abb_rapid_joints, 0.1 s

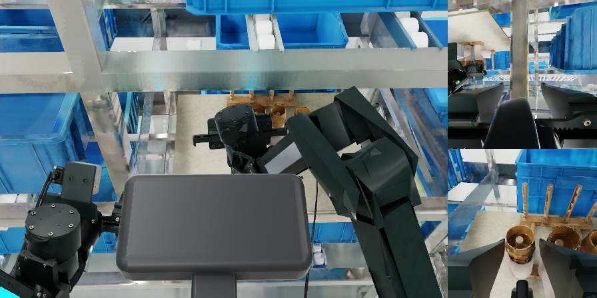R joints 29 138 68 36 22 -167, 510 -42 61, 86 7 -51, 8 -100 0, 41. L joints -19 92 6 60 -8 -4, 312 176 133, 89 -16 -43, 18 98 0, 64. Camera -47 -7 799, 55 -1 -83, -2 -100 0
T_ROB_R: MoveAbsJ [29.3,137.5,68.2,36.2,21.9,-167.4], vmax, fine, tool0;
T_ROB_R: g_MoveTo 41.0;
T_ROB_L: MoveAbsJ [-19.0,92.4,6.2,60.3,-8.5,-4.2], vmax, fine, tool0;
T_ROB_L: g_MoveTo 64.3;

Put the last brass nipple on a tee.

T_ROB_R: MoveAbsJ [30.6,131.2,62.0,36.0,23.0,-166.6], vmax, fine, tool0;
T_ROB_L: g_MoveTo 63.2;
